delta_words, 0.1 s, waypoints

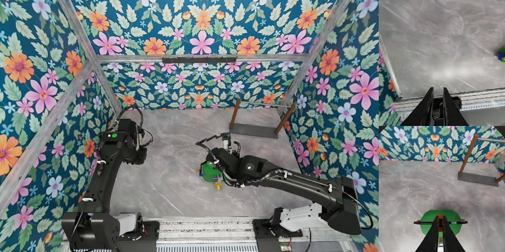R 135 652 377, -4 59 80, 100 0 5, 8. L -229 684 361, 4 97 24, 99 0 -16, 18. Camera 888, -1 78 63, 100 1 0

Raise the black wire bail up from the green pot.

R right 13 up 26 away 11 tipaway 7 cw 5 close 8 L right 0 tipaway 0 open 1
